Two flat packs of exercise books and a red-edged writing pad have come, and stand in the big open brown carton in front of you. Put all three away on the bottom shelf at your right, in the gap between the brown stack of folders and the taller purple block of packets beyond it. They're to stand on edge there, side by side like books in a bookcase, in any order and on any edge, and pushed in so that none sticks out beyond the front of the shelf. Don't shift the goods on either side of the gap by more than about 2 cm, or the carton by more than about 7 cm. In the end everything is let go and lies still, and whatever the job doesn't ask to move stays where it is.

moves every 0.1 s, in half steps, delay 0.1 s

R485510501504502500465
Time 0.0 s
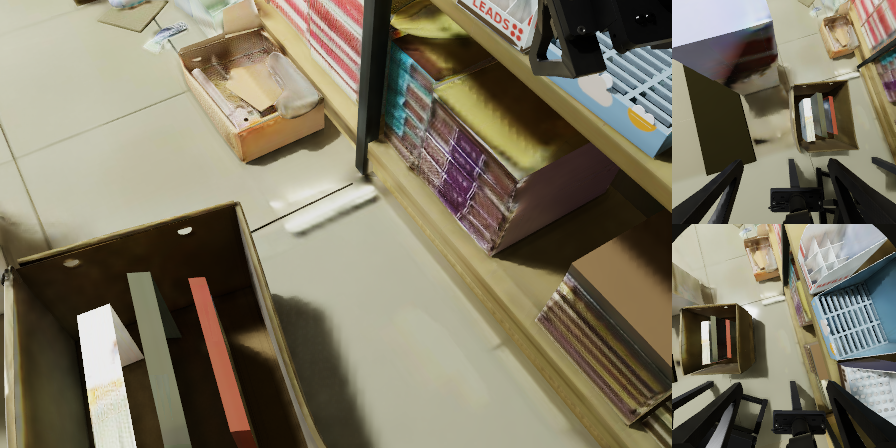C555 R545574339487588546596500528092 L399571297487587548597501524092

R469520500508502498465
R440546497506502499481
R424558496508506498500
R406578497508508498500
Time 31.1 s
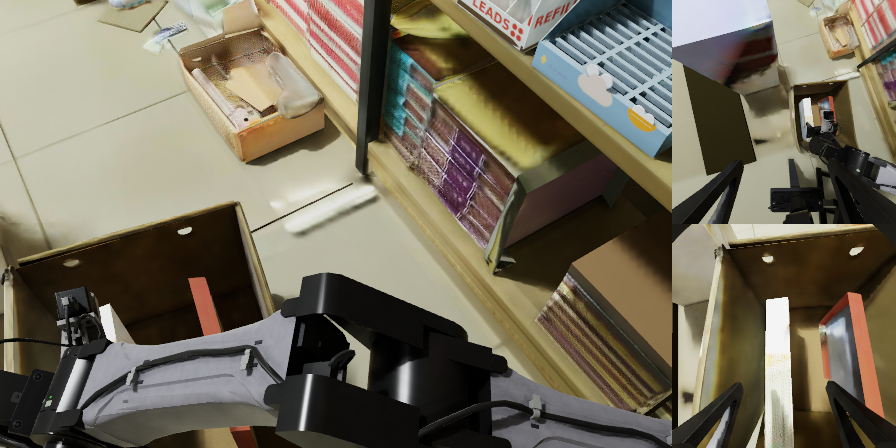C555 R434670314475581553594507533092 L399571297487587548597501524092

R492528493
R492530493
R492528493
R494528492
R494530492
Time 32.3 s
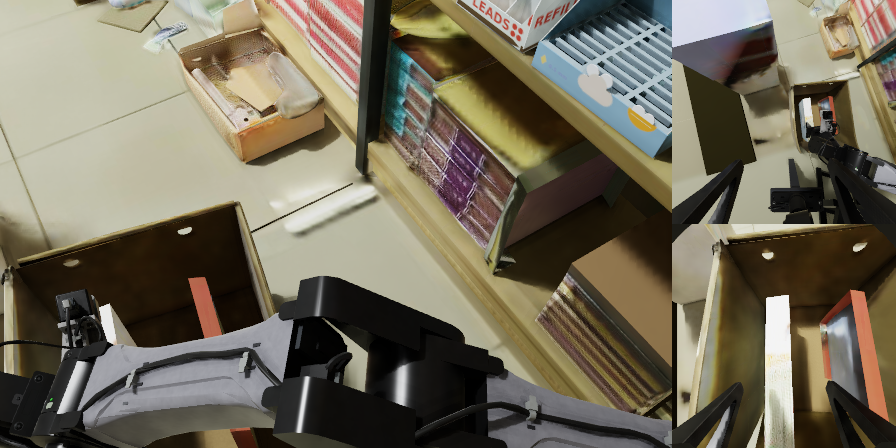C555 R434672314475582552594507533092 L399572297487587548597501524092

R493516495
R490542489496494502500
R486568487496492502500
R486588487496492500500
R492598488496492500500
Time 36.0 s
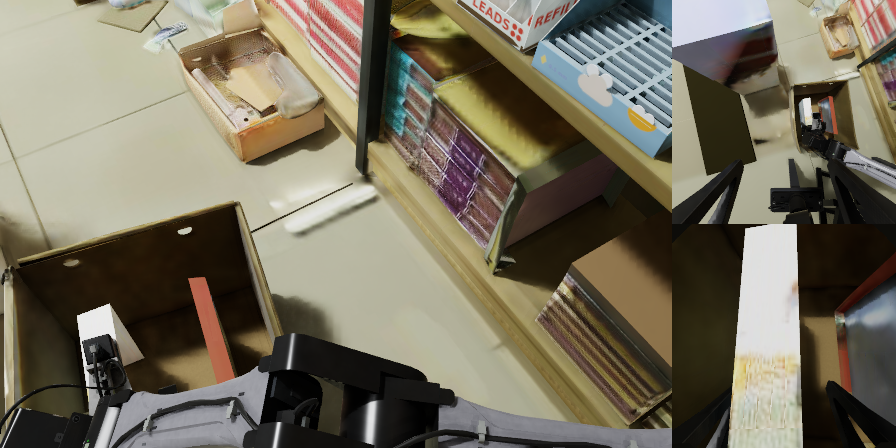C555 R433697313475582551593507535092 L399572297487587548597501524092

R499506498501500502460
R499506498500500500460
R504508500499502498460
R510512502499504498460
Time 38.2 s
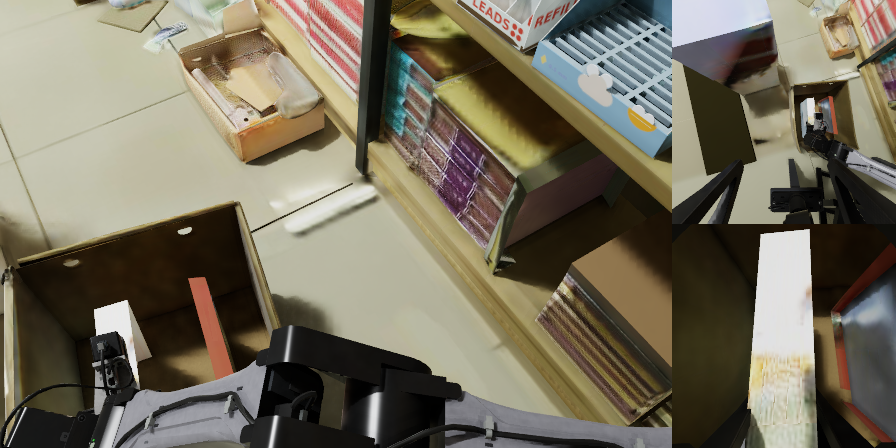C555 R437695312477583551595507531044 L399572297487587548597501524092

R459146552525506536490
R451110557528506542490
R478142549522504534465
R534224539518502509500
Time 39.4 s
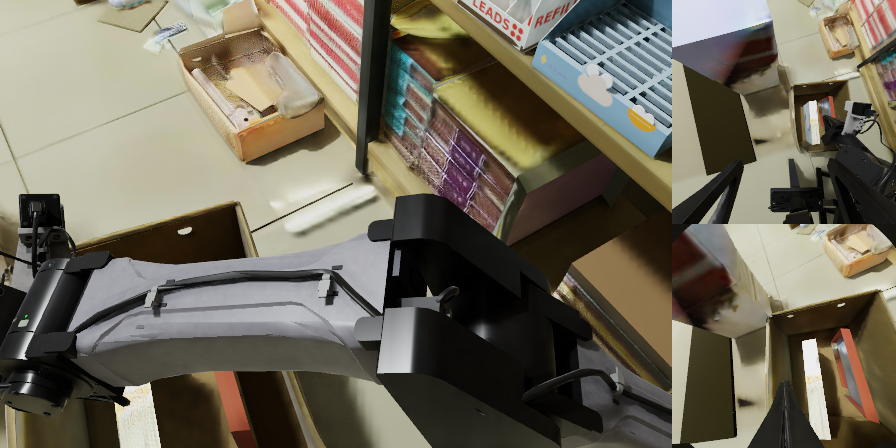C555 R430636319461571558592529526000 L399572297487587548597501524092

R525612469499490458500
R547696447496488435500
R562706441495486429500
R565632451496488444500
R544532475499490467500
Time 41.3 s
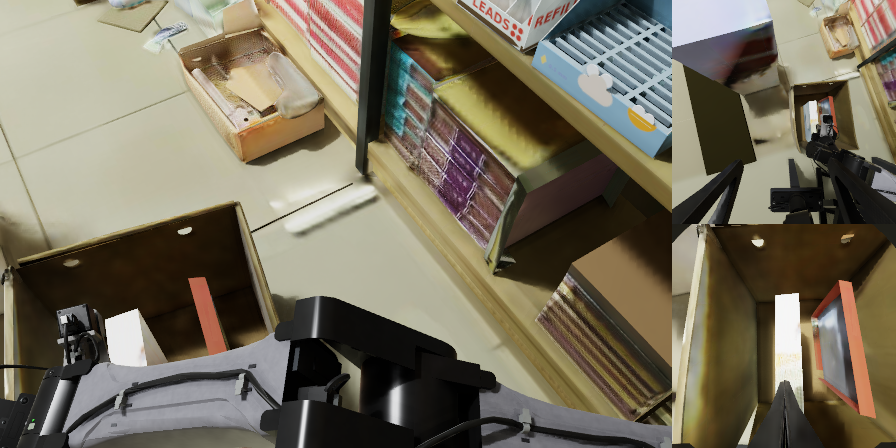C555 R438672310483583553595500530000 L399572297487587548597501524092

R499448507504496498500
R498448505504496498500
R498448505504496498500
R496448505504496500500
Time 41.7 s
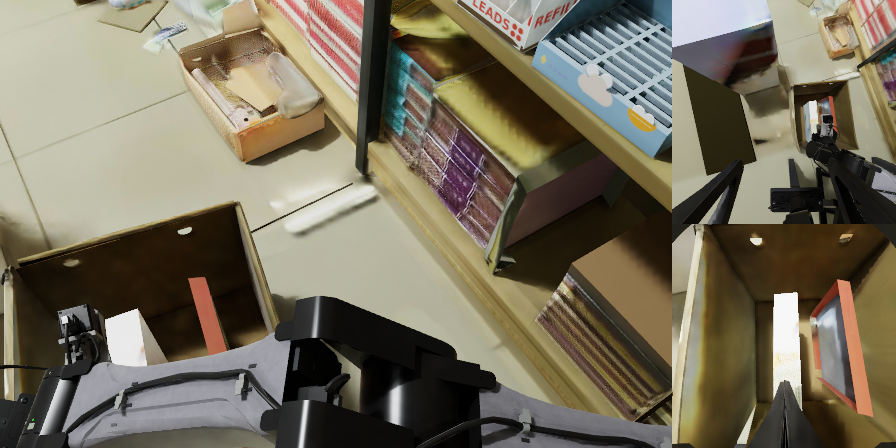C555 R438672310484583553595499530000 L399572297487587548597501524092

R496450505504496500500
R496450506504496500500
R496450506504496500500
R496450506504496500500
R496452506504496500500
R496450505504496500500
R496452505
R494452505
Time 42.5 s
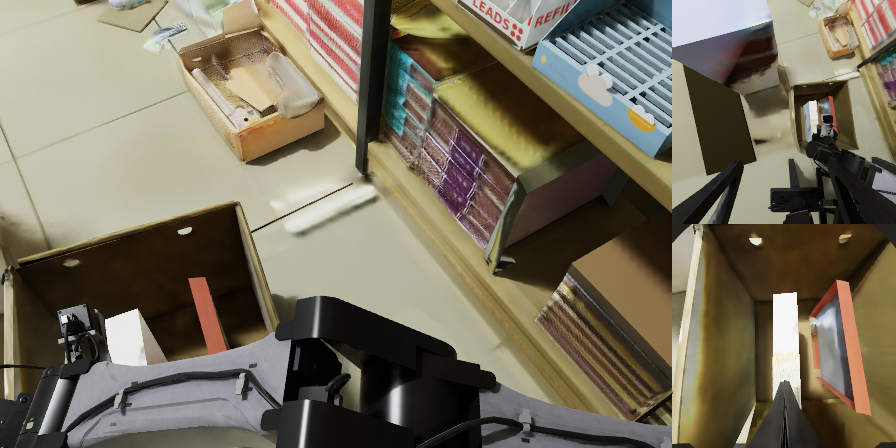C555 R438672310485583553595498530000 L399572297487587548597501524092

R494452505505496502500
R494450505505496502500
R494452505505496502540
R495452507505496502540
R483466511505496506540
R473480514505494511534
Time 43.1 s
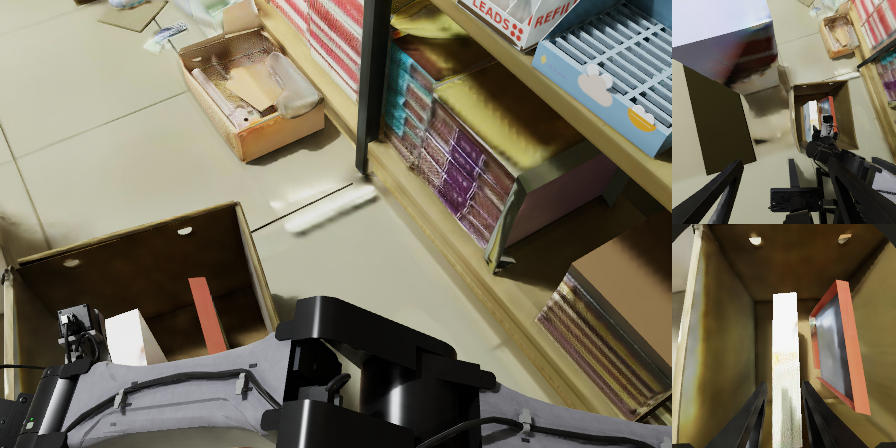C555 R438672310485583553595498530047 L399572297487587548597501524092

R472498515505494511526
R474514516505494509510
R481534516505494504500
R486552516504494503500
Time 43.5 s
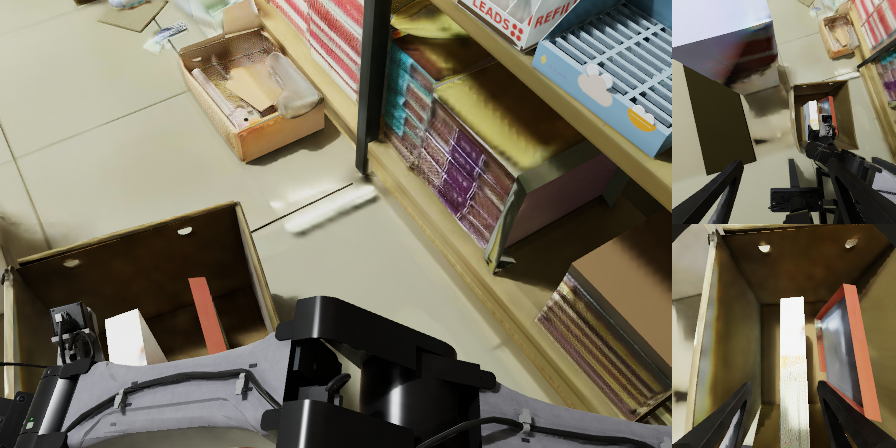C555 R435671310480582553595503531072 L399572297487587548597501524092

R496582513
R505600511502496495500
R510598506501496493500
R512588505500498491500
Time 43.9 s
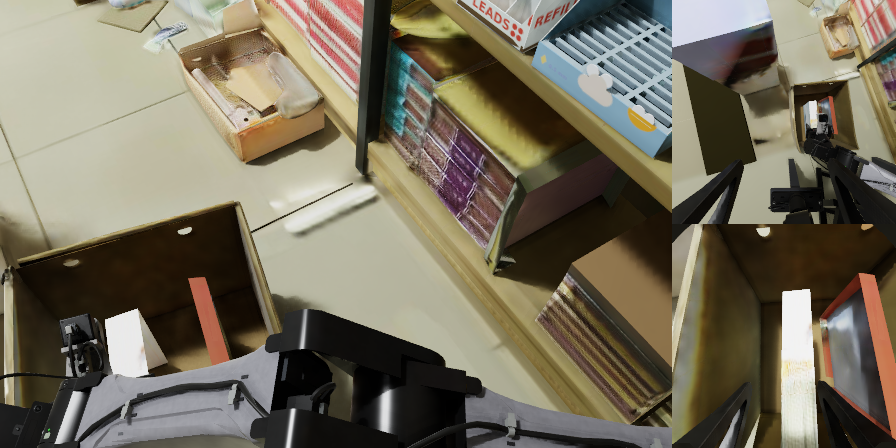C555 R435681311479582554595503532072 L399572297487587548597501524092

R509570504499498494500
R508558503
R513558500499498494500
R516564501499500494500
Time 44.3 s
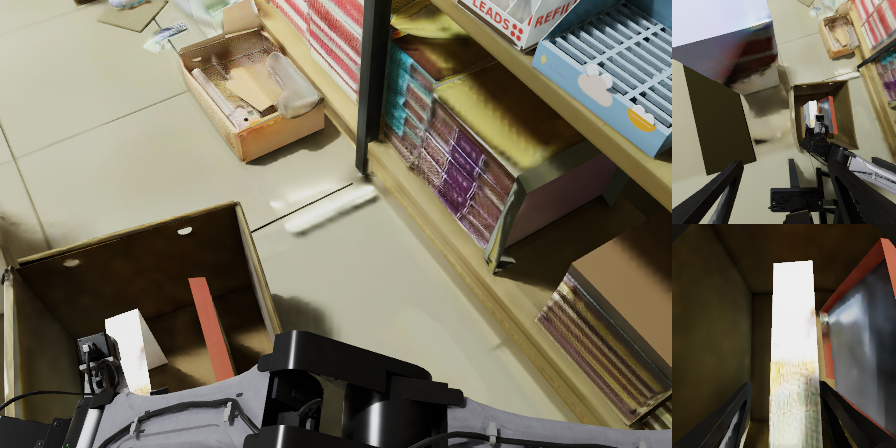C555 R436690311482582554595500532072 L399572297487587548597501524092

R518558500498500492500
R516544501499500494500
R509524500
R503514501
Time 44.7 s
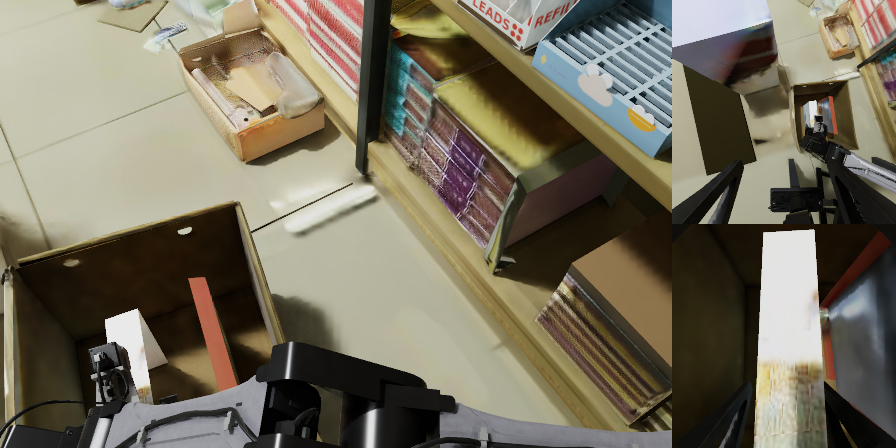C555 R438696310484583553595498532072 L399572297487587548597501524092

R503514501
R504514500
R507516501
R507518501
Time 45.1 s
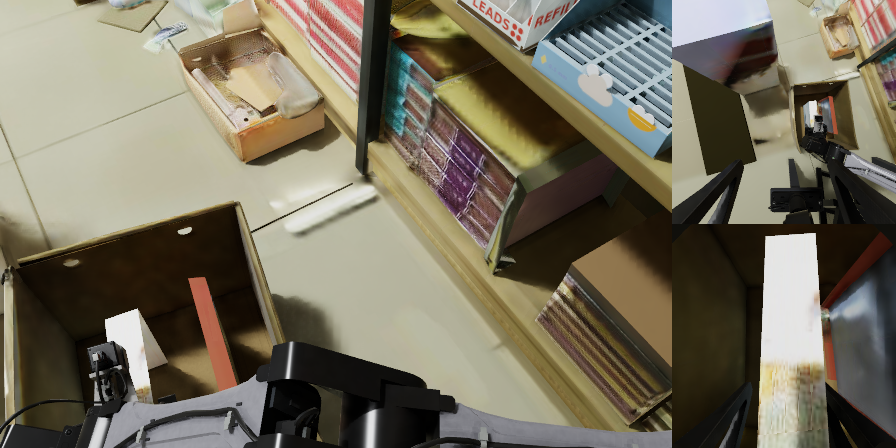C555 R438696311483583553595499532072 L399572297487587548597501524092

R507518501
R507518501
R507518501
R507518501
R507516501
R507516501
R507516501
R507516501
R507516501
R507516501
R507516501
R507514501
R504510500
R501504502
hold
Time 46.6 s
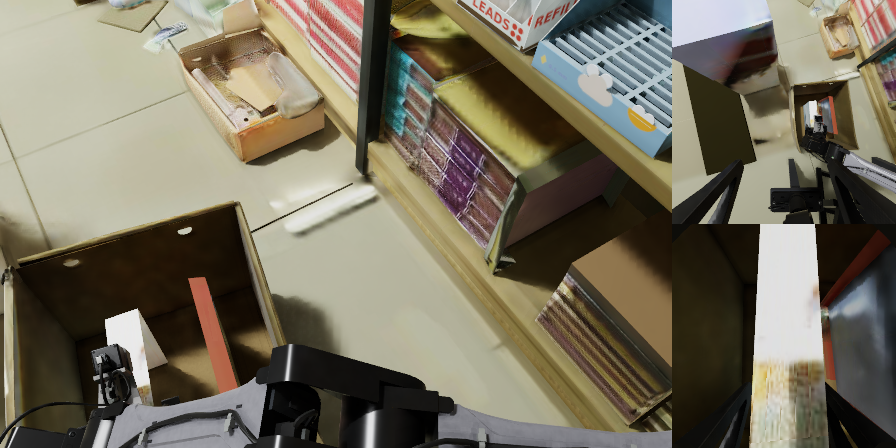C555 R438697310484583553595498532072 L399572297487587548597501524092

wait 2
R501504502500498500460
R501504502500498500460
R498506501499500503460
R504506503501504502460
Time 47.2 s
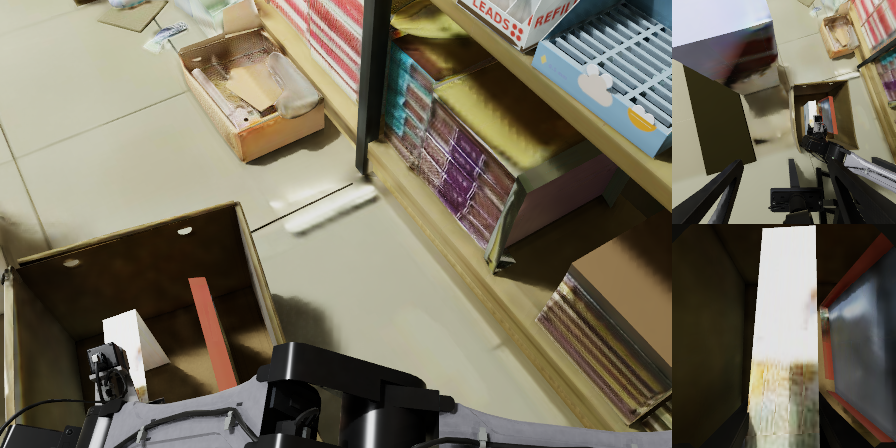C555 R438696310484583553594497533044 L399572297487587548597501524092

R504506503501502502460
R504506503501502502460
R504506503
R504506503
R504506503
R504506503
R504506503
R504506503
R504506503
R504506503
R489486513505506511490
R475466522513512520490
R455390543518514531490
R435314565524516542490
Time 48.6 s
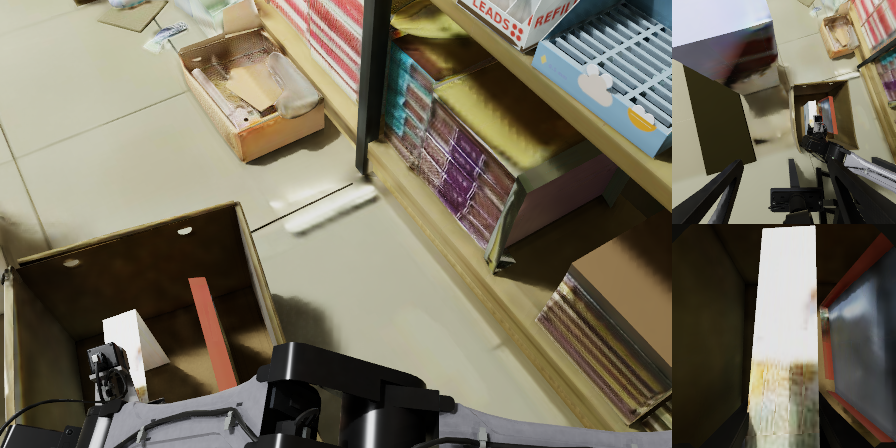C555 R438696310484583553594497533044 L399572297487587548597501524092

R446292570524514537490
R455272575523514531490
R460240575525512530490
R453210569524510533490
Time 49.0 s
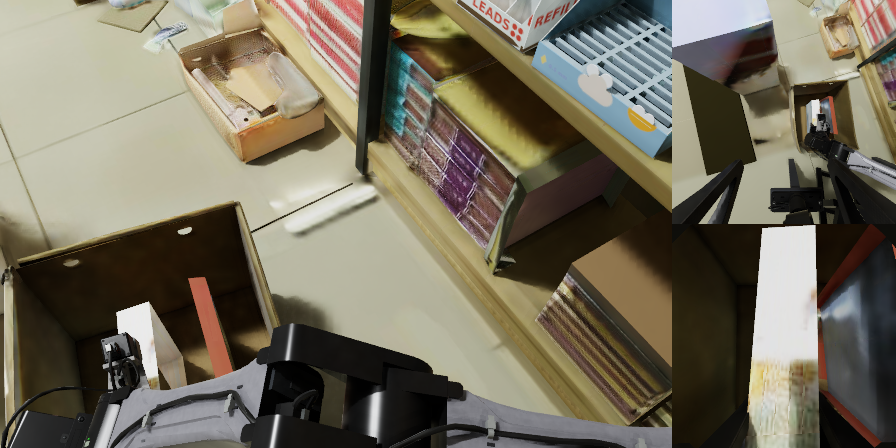C555 R443694315488584552595495529044 L399572297487587548597501524092

R451174559525506536490
R455154552526504538490
R466144547526502538490
R478148549527502535490
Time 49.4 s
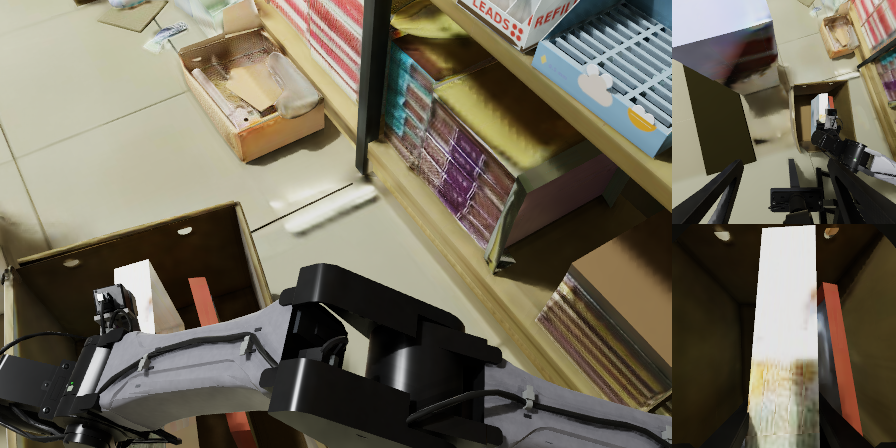C555 R443669319486584553596498528044 L399572297487587548597501524092

R494154550526502534490
R508162550525504530490
R533176555526512529490
R553178558525518532490
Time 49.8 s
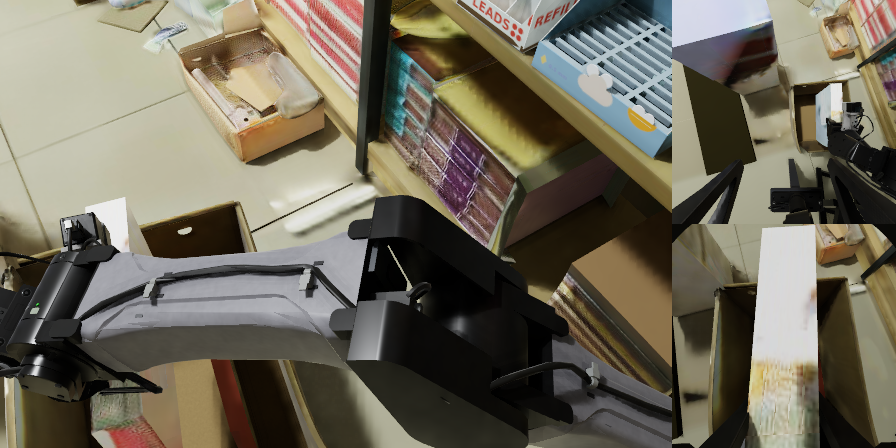C555 R445644322485583554596499527044 L399572297487587548597501524092

R603218569529532530490
R644256579532546526490
R668302587535558529490
R680340592536564526490
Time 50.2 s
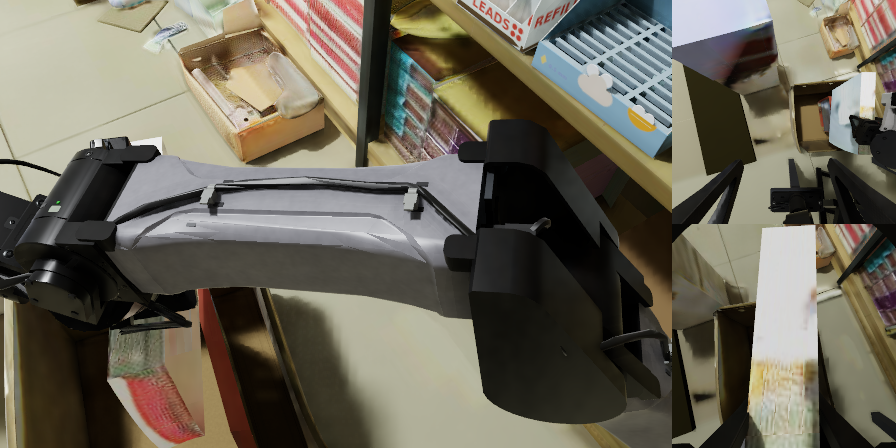C555 R462626328493583555599500513044 L399572297487587548597501524092

R680368592537566524490
R676378585537564524490
R674384577539564523490
R674390572542564521490
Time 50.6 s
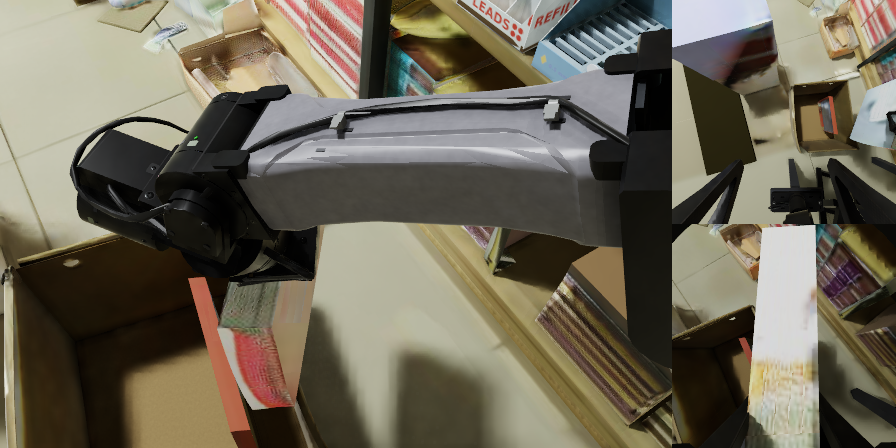C555 R488628336512584554599495486044 L399572297487587548597501524092

R672416564542570517490
R672446558541574510490
R655506535536576500490
R640554514529576490490
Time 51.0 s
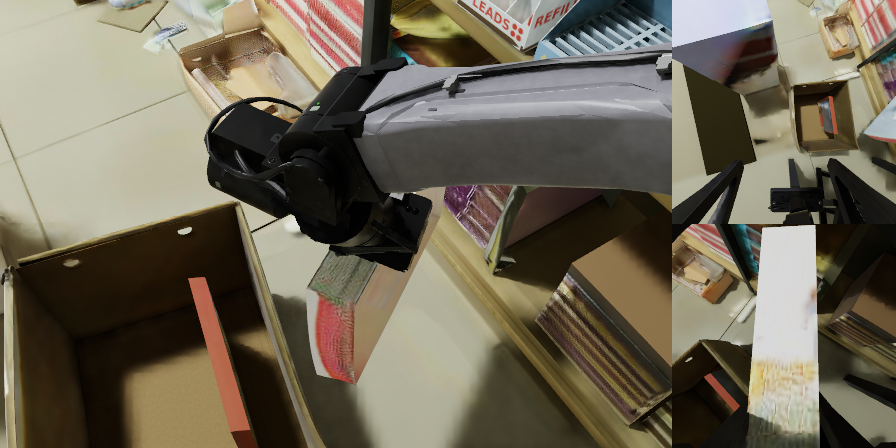C555 R515632342530583548588496452044 L399572297487587548597501524092

R615570497523572488490
R599580492520568487490
R578564503520554490490
R565542516520540492490
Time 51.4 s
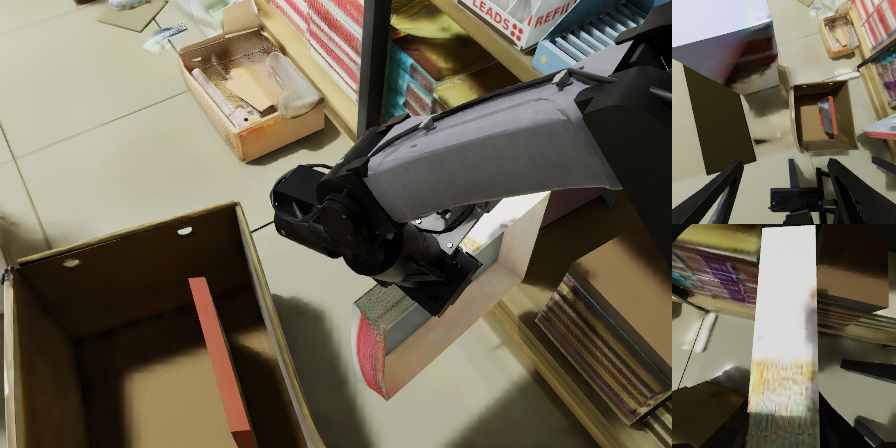C555 R532652339549581532564492423044 L399572297487587548597501524092

R549514529521524489490
R539498532519512488490
R532478524514504484490
R532464515512500480490
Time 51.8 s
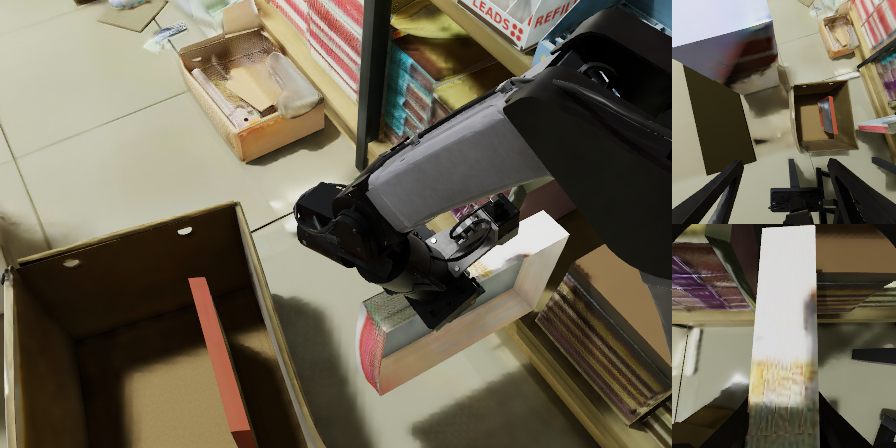C555 R536663342550582527550498413044 L399572297487587548597501524092

R534454509510496479490
R535448507509496478490
R533448508509494478490
R535448507509494478490
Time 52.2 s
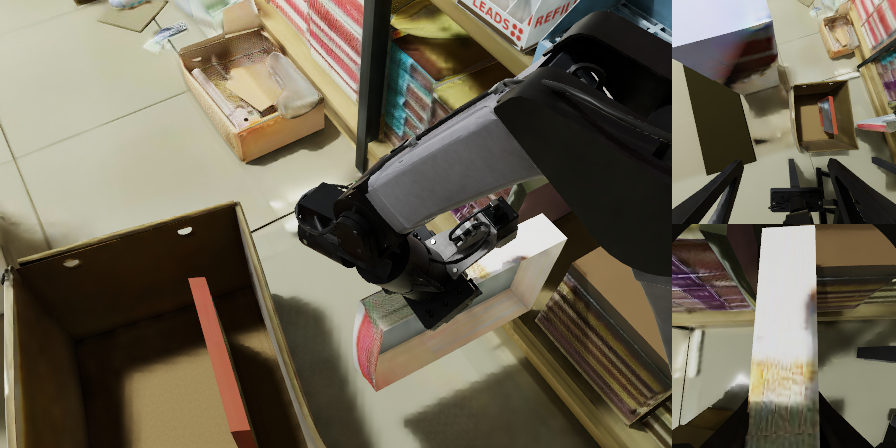C555 R535664342550582527549499413044 L399572297487587548597501524092

R535448507509494478490
R535448507508494476490
R537448506508494476490
R535432520509490482490
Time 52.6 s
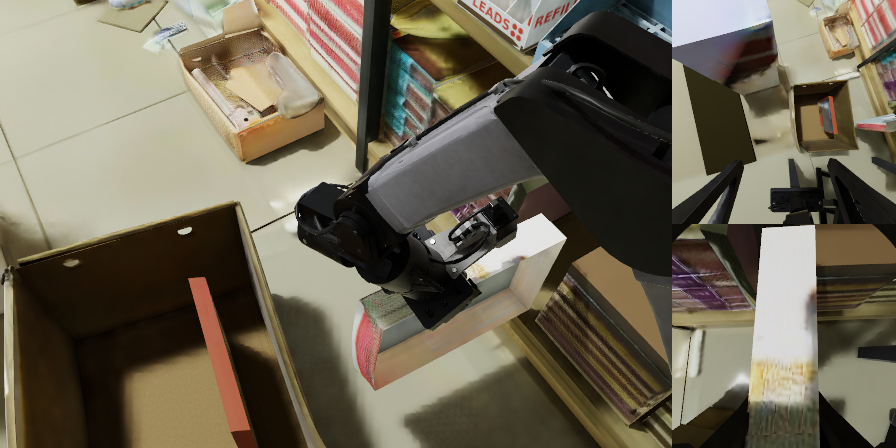C555 R535664342550582527549499413044 L399572297487587548597501524092

R534416534510484488490
R551418546513484486490
R564418555515486486490
R572422553519488484490
R573426550519488481490
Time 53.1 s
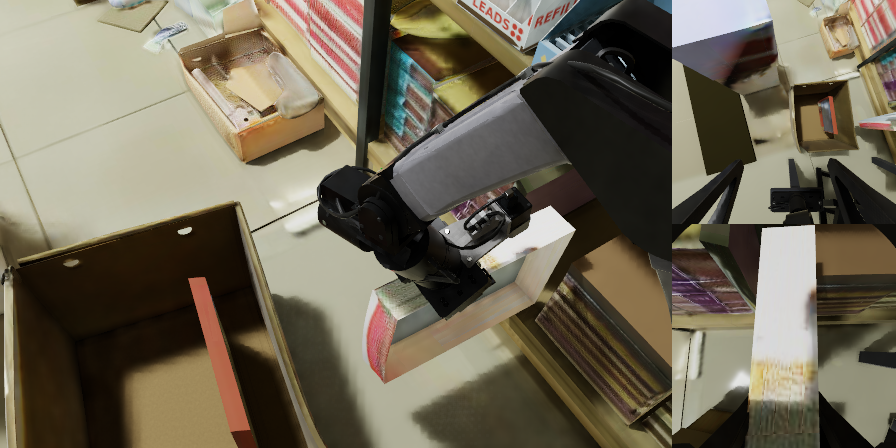C555 R541664346548584526550499413044 L399572297487587548597501524092

R575426540520488478490
R574424534519488477490
R576424533521488476490
R576424533521490476490
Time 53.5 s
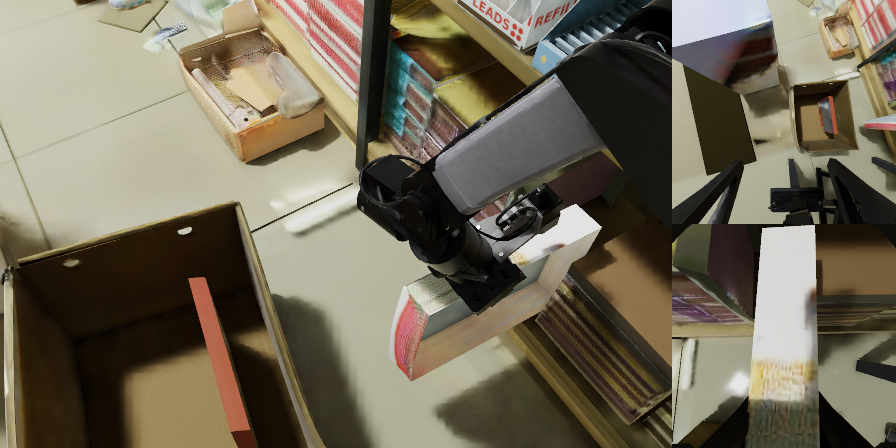C555 R549666347548584526550498414044 L399572297487587548597501524092

R580430542521492476490
R584434549520492474490
R588444554518494473490
R590452553517494471490
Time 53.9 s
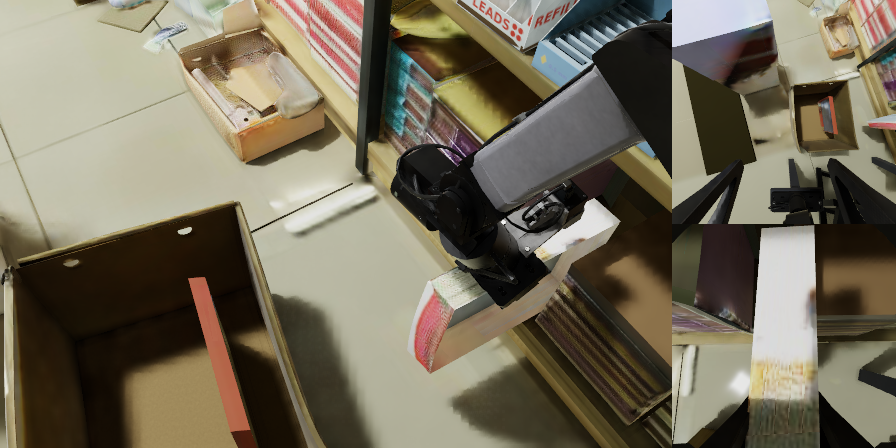C555 R557667351547584527551499414044 L399572297487587548597501524092

R584460545514494470490
R575470536511494469490
R559472528511496469490
R550474524511496469490
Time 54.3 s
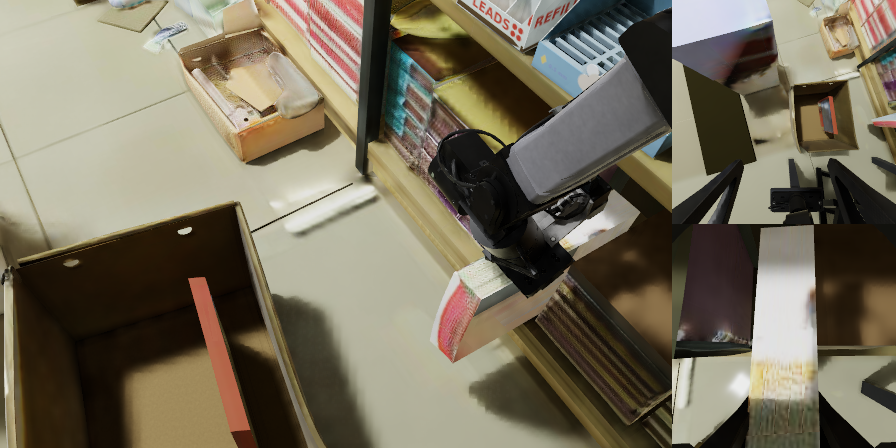C555 R564669355547584528551499414044 L399572297487587548597501524092

R540480513507496474490
R536488504502496479490
R532488497500496482490
R528490488497496486490
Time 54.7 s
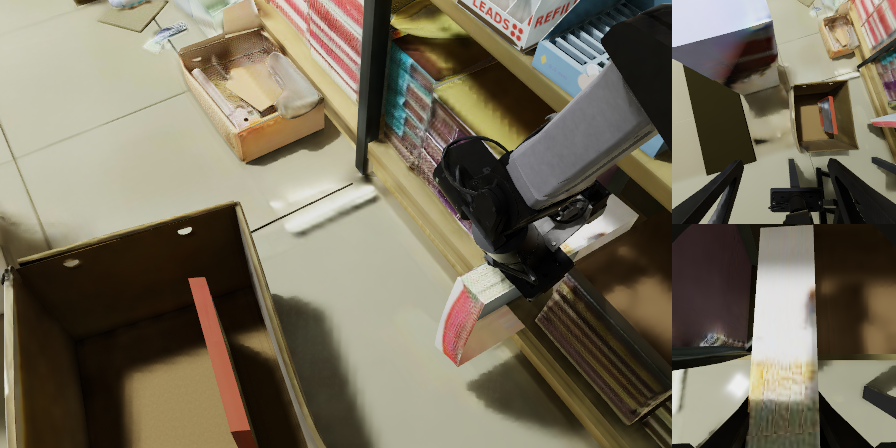C555 R565673355548584527552498415044 L399572297487587548597501524092

R528484488497498486490
R528484488497498486490
R528484488497498486490
R526484489497498486490
R526484489497498486490
R526484489497498486490
R528484488497498486490
R528484488497498486490
R526484489497498486490
R521490489499498489536
R515496490499498494536
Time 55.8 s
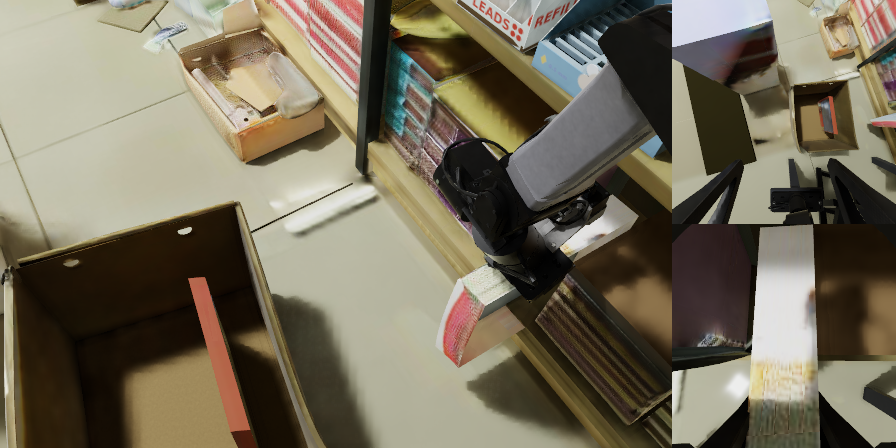C555 R565673355548583527552498415046 L399572297487587548597501524092

R499494471495498491531
R475490461494496492500
R448484452494496492500
R427482445496496493500
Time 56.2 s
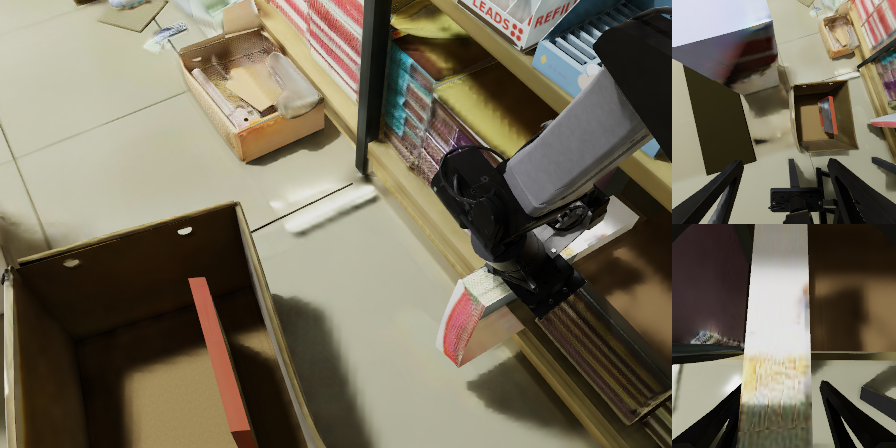C555 R564673352549583527553496415078 L399572297487587548597501524092

R420480440497500495500
R424484436495504496500
R429490428493506495500
R430494426491508496500
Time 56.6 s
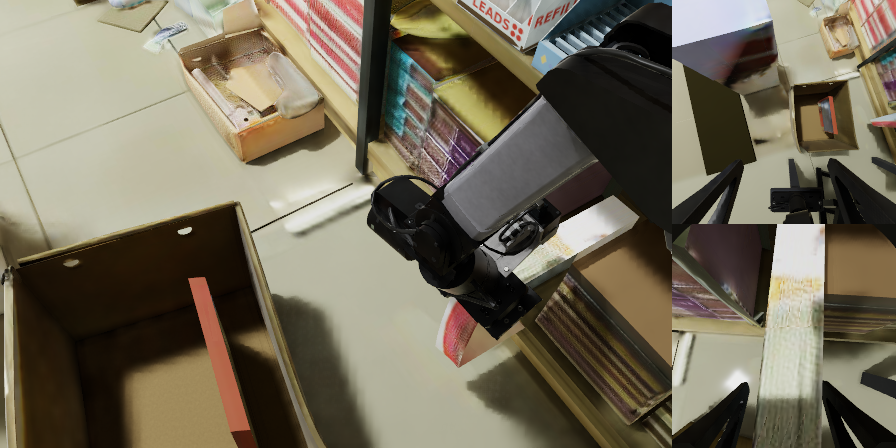C555 R548671346547583531558498418078 L399572297487587548597501524092

R436506432494506496500
R444518439495502498500
R466526452495502498500
R479528464496500500500
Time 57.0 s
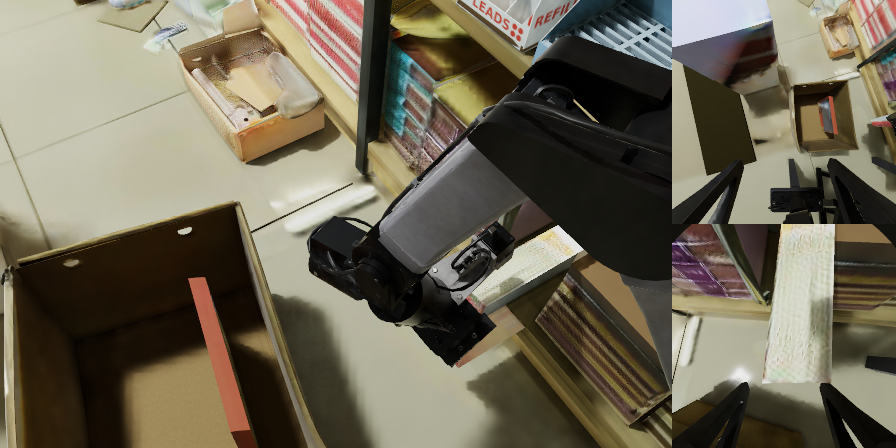C555 R535674338545583533559500420078 L399572297487587548597501524092

R488516477
R490506485
R492500488
R493500490
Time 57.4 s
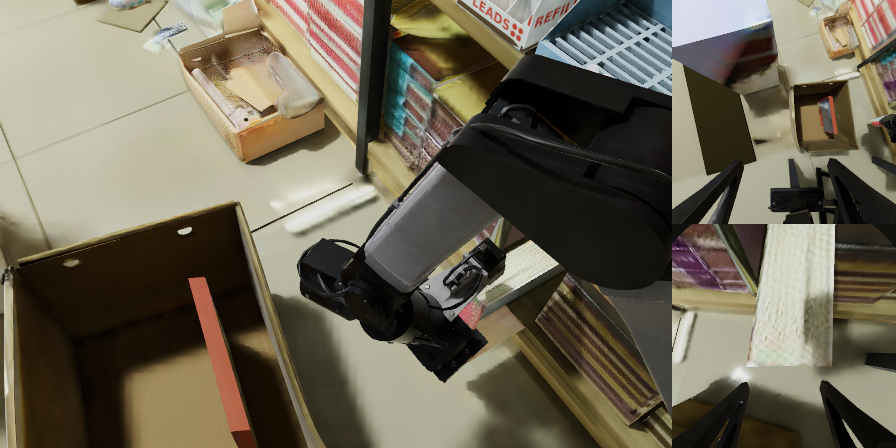C555 R534677337546583533559500419078 L399572297487587548597501524092

R494500488
R494500488
R495500487
R495498487
R495498487
R495498487
R495500487
R495500487
R496498488
R497498490
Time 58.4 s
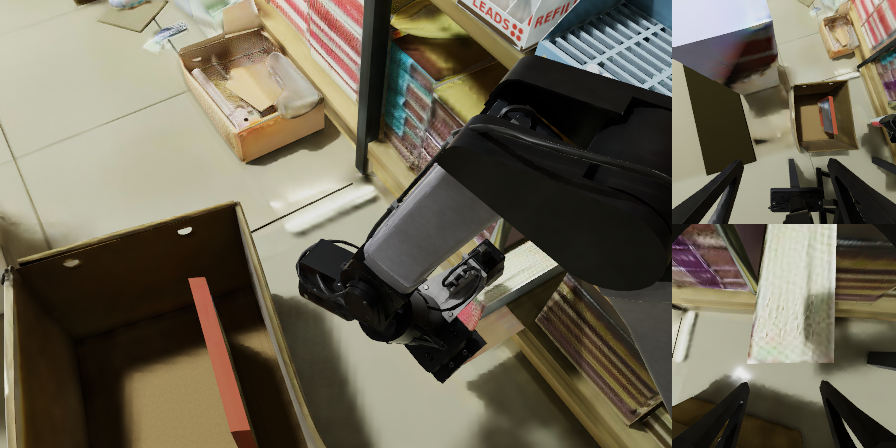C555 R534677337545583533559501419078 L399572297487587548597501524092

R497498490
R497498490
R497498490
R500498491
R504498491
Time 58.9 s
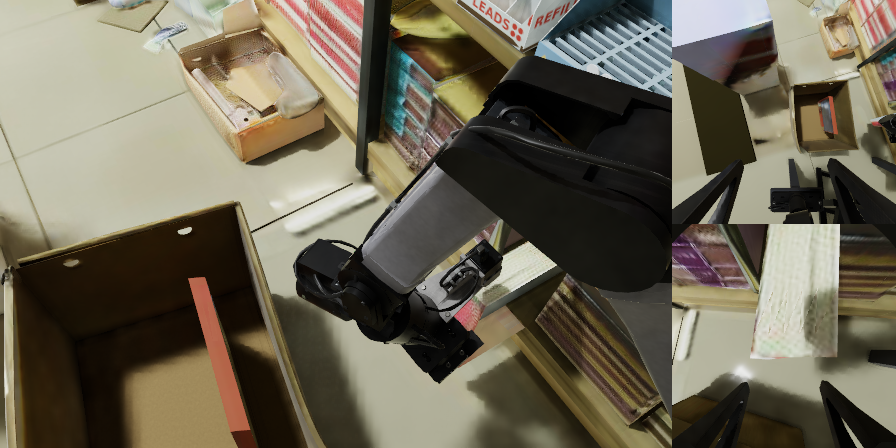C555 R532677336544584533559501419078 L399572297487587548597501524092

R510498493497500495500
R508498494
R508498494
R508498494
R509498495
R509498495
R521506496496504493460
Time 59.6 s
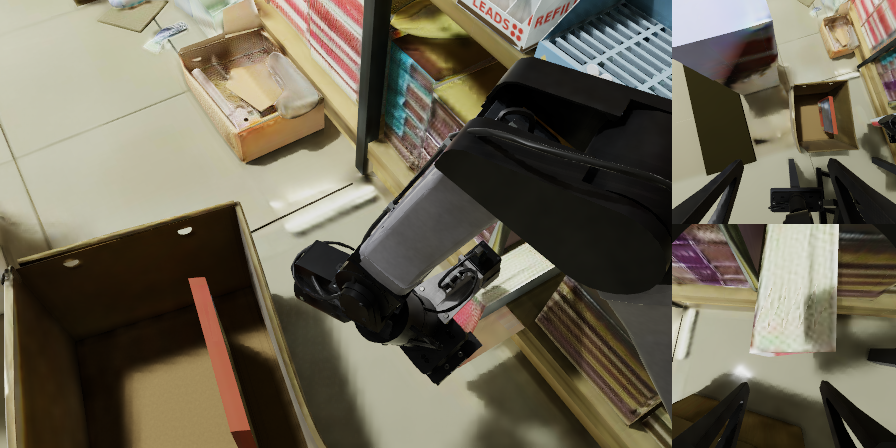C555 R532677336544584533559501419078 L399572297487587548597501524092

R530514498495508489460
R535518502495510491460
R534518505496510493468
R535514507497508495477
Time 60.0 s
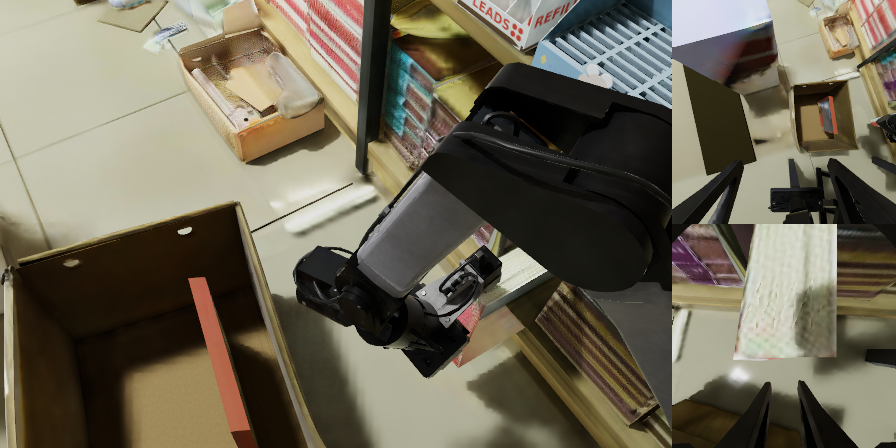C555 R535679336547583530557498418013 L399572297487587548597501524092

R535514507497506495494
R564498519502504486500
R595482532505500479500
R606474549510498479500
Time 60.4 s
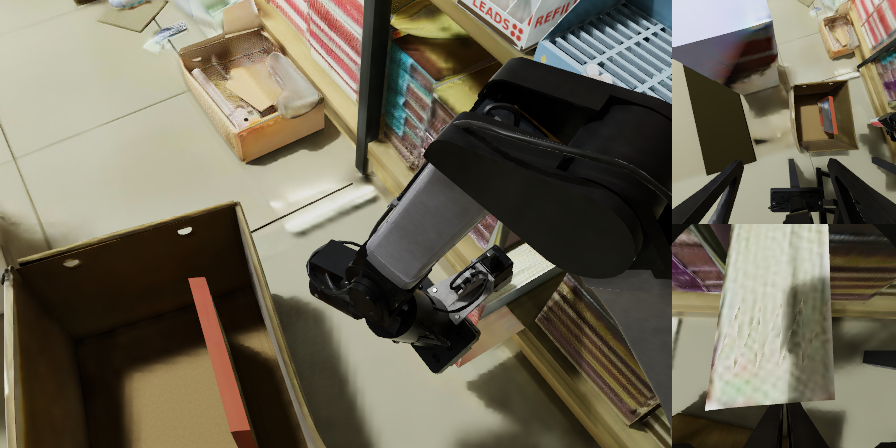C555 R542681337551582527553495415004 L399572297487587548597501524092

R594466564515496486500
R500500500500500500500
R500500500500500500500
R476500492
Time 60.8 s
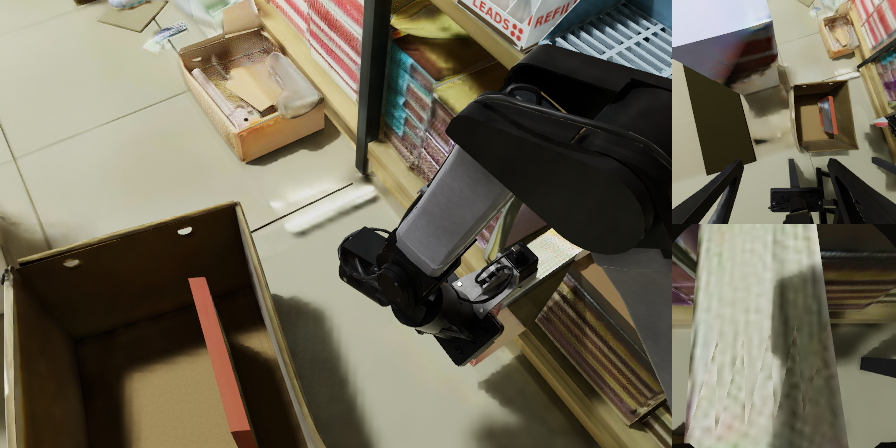C555 R544682339551582525551495414004 L399572297487587548597501524092

R491498491
R512500492
R515500494497502495500
R515500494497502495500
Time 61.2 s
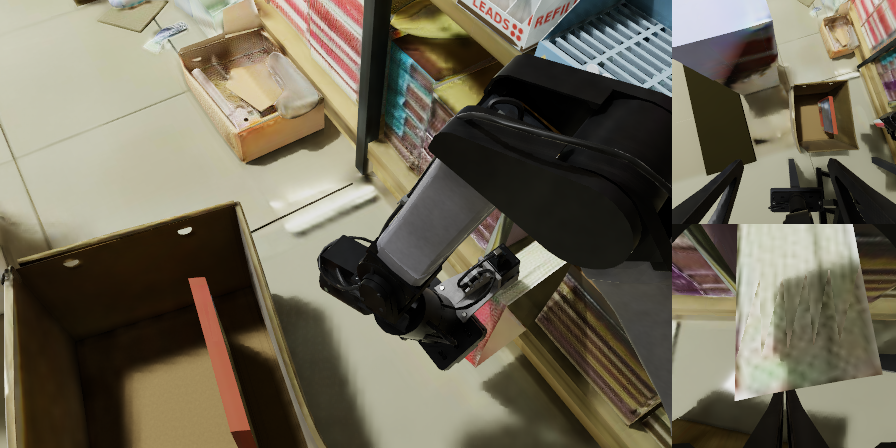C555 R540682338549583528553497415004 L399572297487587548597501524092

R499498503499502507500
R481498512502502521500
R491496518503502519500
R506492524505502513500
R519482533505500506500
R525478536508500503500
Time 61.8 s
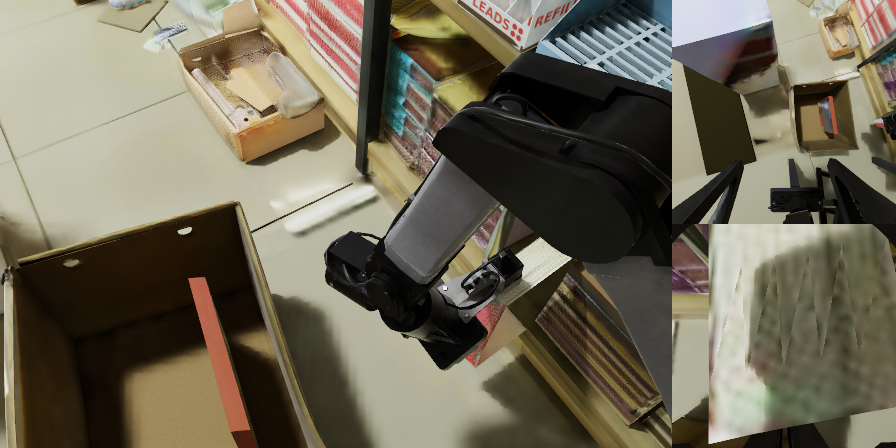C555 R541684339546585526551499414004 L399572297487587548597501524092

R543472545512498496500
R558466556514498493500
R567466569517496494500
R574464579519496493500
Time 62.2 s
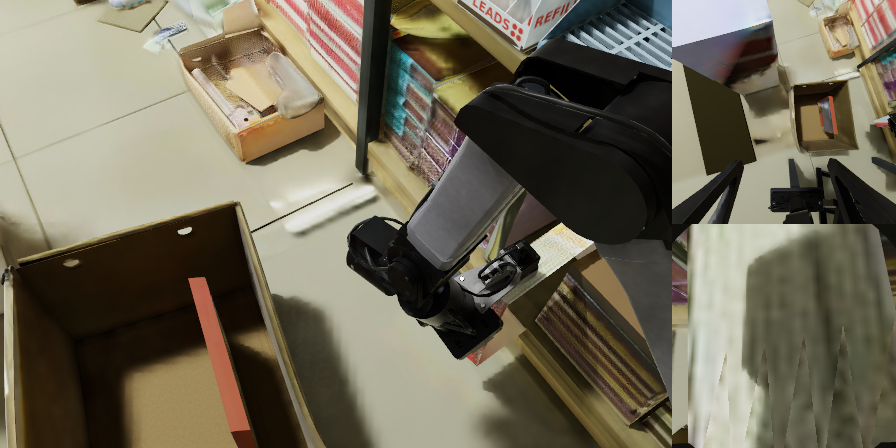C555 R546684342545586525550499413004 L399572297487587548597501524092

R584464585520496490500
R588462588521496489500
R586460588521494489500
R585458591523494488500
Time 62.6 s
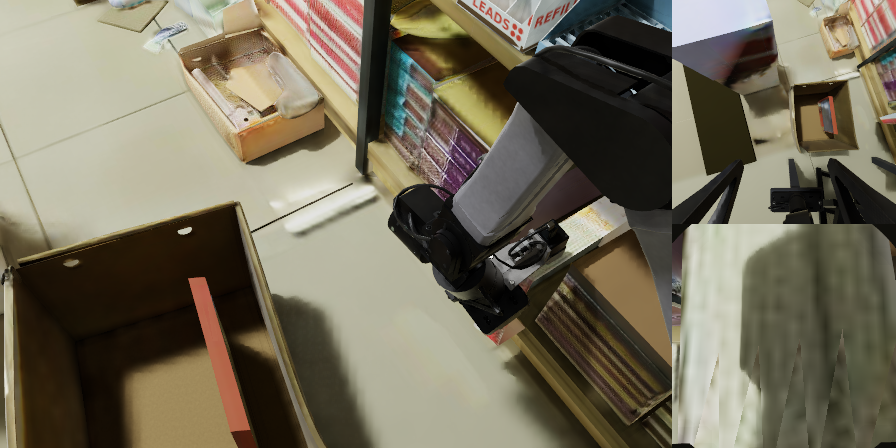C555 R556684351544586526549501413004 L399572297487587548597501524092

R584458594523494488500
R586458593523494488500
R577460584523494488500
R568462575521496489500
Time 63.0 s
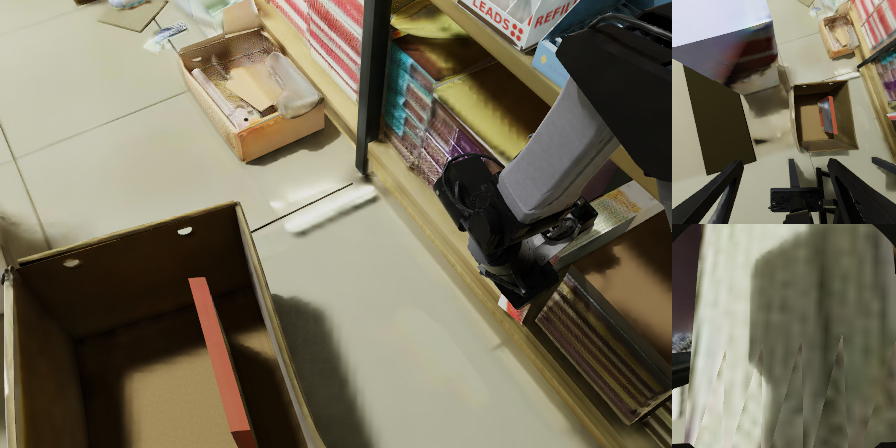C555 R566684360543586528550503413004 L399572297487587548597501524092

R549462560521496489500
R534464548520498490500
R499470512509496495500
R468476478500496500500
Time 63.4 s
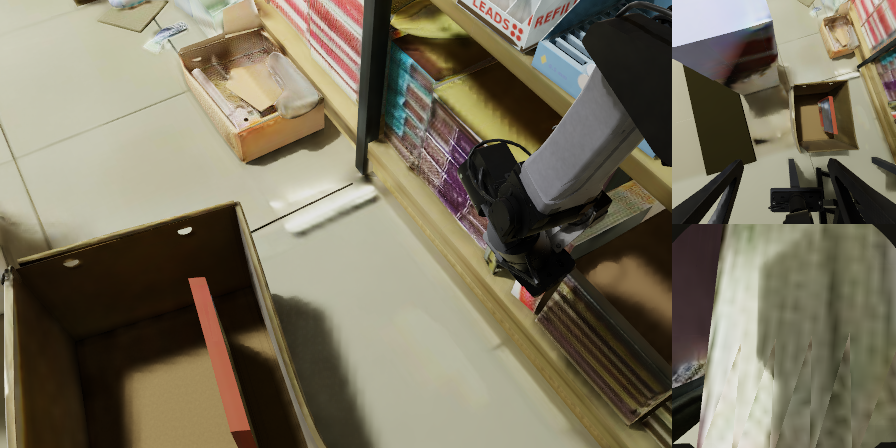C555 R569683362543586529552503414004 L399572297487587548597501524092

R463474467499498494500
R465472457497500490500
R488472463500506487500
R510470472502510483500
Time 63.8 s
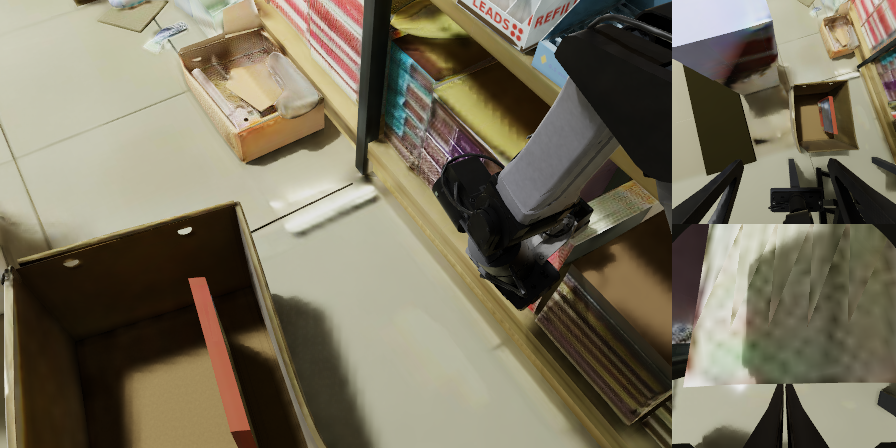C555 R563684355544586526554498416004 L399572297487587548597501524092

R517470489506508486500
R515470499508506489500
R511472508509504491500
R510474511508502494500
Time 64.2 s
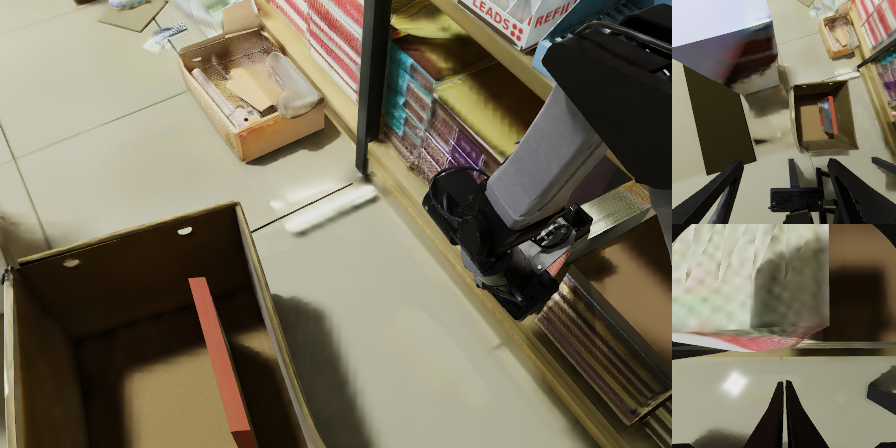C555 R564683352548585523551495414004 L399572297487587548597501524092

R508474512508500494500
R506474512509500495500
R506474512509500495500
R506474512509500495500
R506474512509500495500
R506474512508500494500
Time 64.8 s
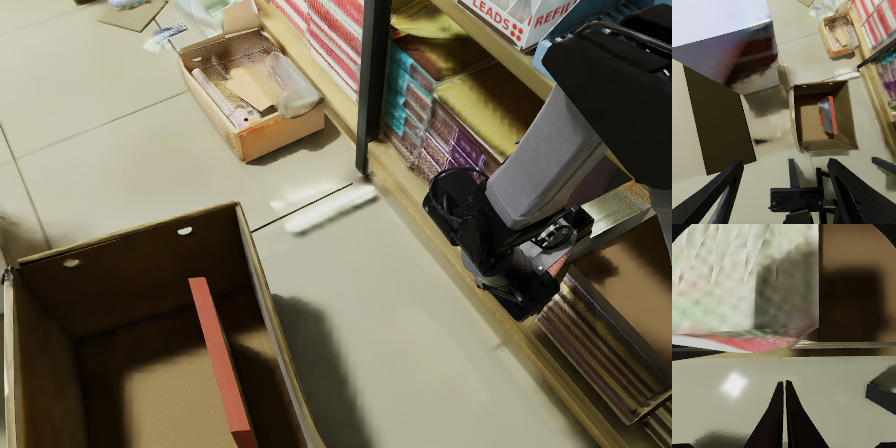C555 R564683352549584523551494414004 L399572297487587548597501524092

R505476511507500496500
R504484507505500497500
R505488504
R504490503
